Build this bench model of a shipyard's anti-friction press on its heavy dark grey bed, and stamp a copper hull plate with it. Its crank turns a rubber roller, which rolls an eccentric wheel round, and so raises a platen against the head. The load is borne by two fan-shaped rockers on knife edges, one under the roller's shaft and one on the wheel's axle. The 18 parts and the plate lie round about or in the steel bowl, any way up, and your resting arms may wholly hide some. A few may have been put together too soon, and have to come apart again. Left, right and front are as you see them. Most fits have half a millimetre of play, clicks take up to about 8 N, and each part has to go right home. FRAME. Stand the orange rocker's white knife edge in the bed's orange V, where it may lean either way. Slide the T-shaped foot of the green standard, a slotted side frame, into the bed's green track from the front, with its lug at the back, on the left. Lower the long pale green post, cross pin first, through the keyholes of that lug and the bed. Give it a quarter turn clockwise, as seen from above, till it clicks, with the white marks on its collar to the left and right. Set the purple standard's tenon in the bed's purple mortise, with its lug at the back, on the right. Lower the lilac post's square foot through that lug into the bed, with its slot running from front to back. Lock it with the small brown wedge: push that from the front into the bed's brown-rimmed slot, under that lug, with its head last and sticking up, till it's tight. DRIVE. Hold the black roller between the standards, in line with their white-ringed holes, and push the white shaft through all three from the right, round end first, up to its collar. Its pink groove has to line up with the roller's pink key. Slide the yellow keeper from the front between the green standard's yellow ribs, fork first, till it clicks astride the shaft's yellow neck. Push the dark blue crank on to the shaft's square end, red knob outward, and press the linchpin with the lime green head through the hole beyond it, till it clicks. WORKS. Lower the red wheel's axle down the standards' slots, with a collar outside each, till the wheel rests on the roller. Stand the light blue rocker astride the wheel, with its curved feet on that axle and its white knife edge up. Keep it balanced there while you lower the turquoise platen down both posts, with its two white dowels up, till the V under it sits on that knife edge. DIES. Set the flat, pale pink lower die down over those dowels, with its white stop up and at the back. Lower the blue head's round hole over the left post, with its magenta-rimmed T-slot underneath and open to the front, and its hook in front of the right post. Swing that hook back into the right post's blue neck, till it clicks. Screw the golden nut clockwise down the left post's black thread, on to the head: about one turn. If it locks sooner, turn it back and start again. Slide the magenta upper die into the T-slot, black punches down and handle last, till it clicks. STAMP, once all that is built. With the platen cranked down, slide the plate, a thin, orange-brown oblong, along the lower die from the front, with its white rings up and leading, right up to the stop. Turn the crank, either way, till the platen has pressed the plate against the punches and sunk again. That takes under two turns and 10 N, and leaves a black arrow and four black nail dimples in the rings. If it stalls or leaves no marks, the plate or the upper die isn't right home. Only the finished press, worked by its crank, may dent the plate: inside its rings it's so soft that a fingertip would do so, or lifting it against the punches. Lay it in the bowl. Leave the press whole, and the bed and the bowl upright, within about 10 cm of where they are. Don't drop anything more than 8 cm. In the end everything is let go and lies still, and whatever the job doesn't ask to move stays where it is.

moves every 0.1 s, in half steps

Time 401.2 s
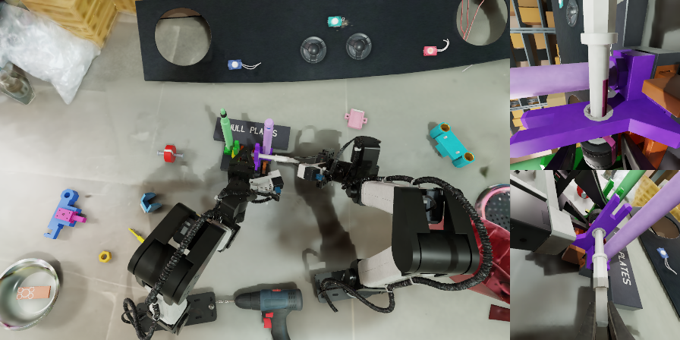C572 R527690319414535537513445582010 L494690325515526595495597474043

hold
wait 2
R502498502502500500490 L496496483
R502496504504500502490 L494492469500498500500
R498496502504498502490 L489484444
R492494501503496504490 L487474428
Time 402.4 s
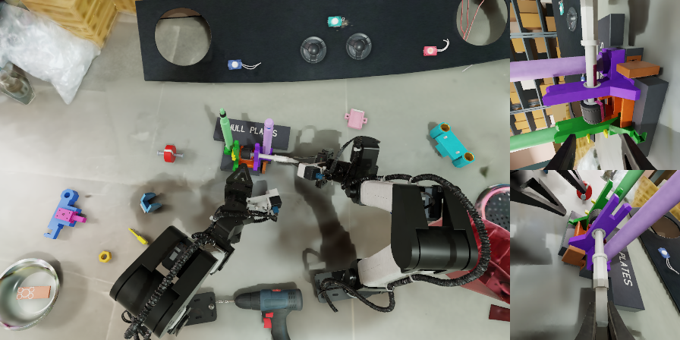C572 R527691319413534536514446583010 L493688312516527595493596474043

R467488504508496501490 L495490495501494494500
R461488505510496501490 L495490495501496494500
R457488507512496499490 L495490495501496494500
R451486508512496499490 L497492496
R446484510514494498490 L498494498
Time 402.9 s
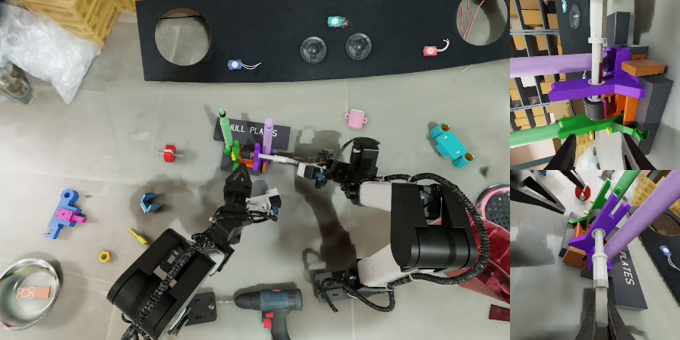C572 R527691319413533537516449585010 L492687312515526595495597475043

R440484511514494498490
R434484512517494496490
R428482513519492496490
R424482513519492496490
R418482510519490496490
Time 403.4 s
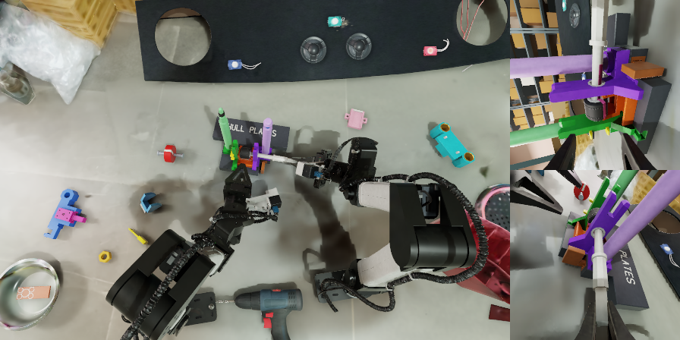C572 R526691319413534537517451585010 L492687311515526595496597474043

R414482508519488496490
R418482508519488496490
R500500500500500500490
R500500500
R521504492496502503490
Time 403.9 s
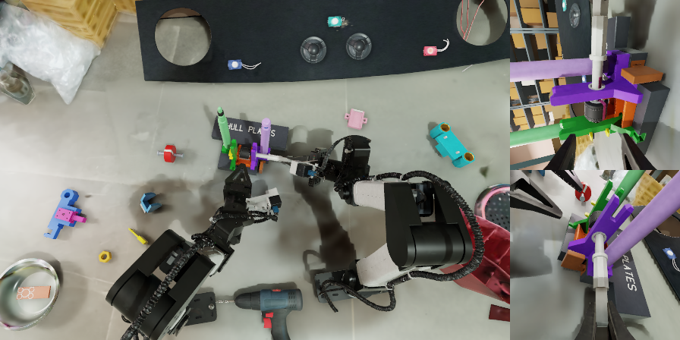C572 R523691320413534536516451585010 L492687311515526595496597474043

R511502491
R505502493
R505500493
R505500495
R505500495
R503500494
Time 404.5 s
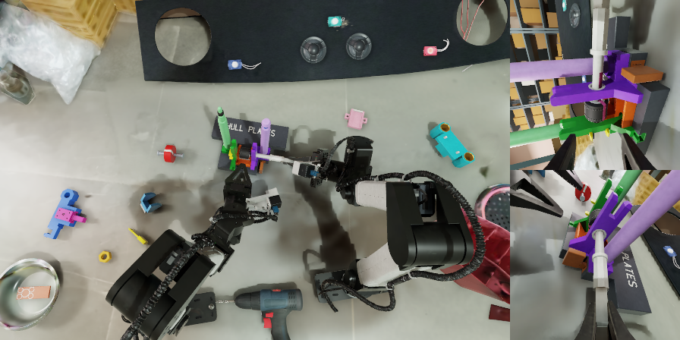C572 R524692319413534536516451586010 L492687311515526595496597474043

R501500494
R498500496
R498500496
R498500496
hold
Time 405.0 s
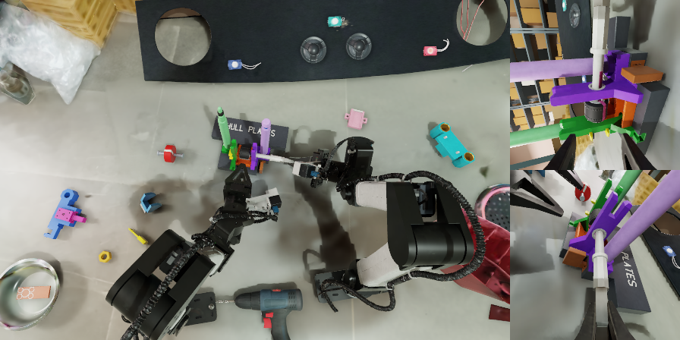C572 R524692319413534536516451585010 L492687311515526595496597474043

R495496491502496502490
R492494485503492504490
R490494487502492504490
R485496488502492504490
R487496488500494504490
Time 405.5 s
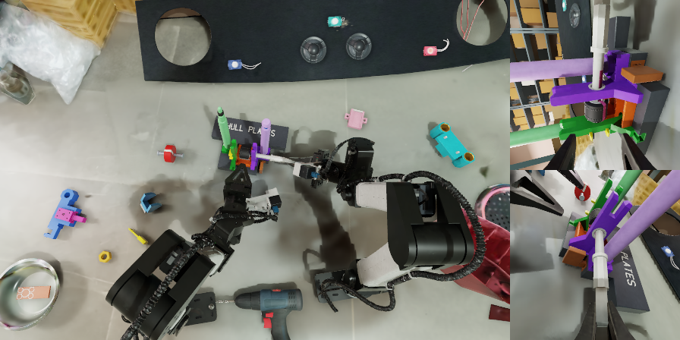C572 R524692319413533537517449585010 L492687311515526595496597474043

R487496488500494504490
R487496488500492504490
R487496490498492504490
R487496488498492504490
R487496490498494504490
R487496490498494504490
R487496490498494504490
R489496491498494504490
R489496491500494504490
R489496491500494504490
R489496491500494504490
R489496491500494504490
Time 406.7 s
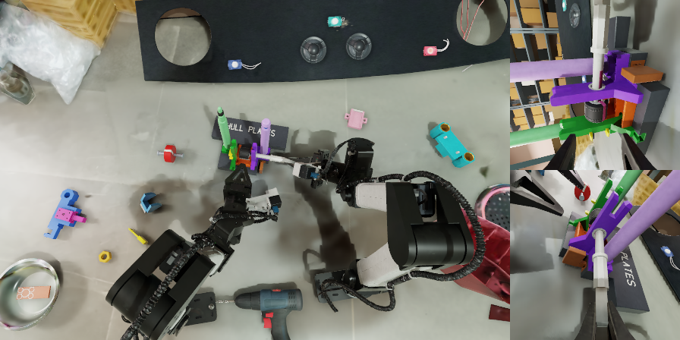C572 R524692319413533537517449585010 L492687311515526595496597474043

R491496491500494502490
R491496491500494502490
R491496491500494502490
R491496491500494502490
R493496491500494502490
R493496491500494504490
R493496491500494504490
R493496491500494502490
R493496491500494502490
R493496491500494502490
R499498494502498498490
R506500499505500495490
R510498499509502491490
R514496500511504489490
R510494499511504491490
R506494497509504493490
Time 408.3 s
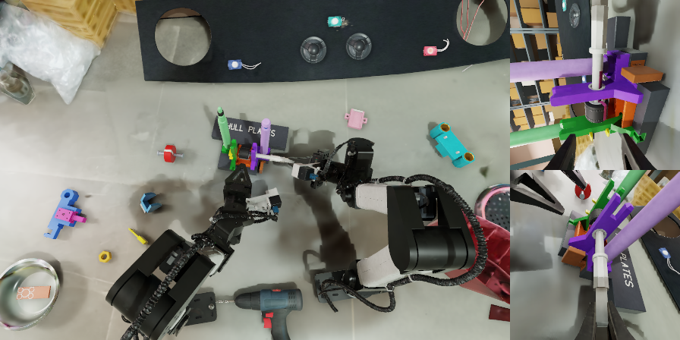C572 R524691319414534538515446583010 L492687311515526595496597474043

R500492496506502497490
R497490496506500499490
R490492499506500499490
R486492500506500499490
R482492500
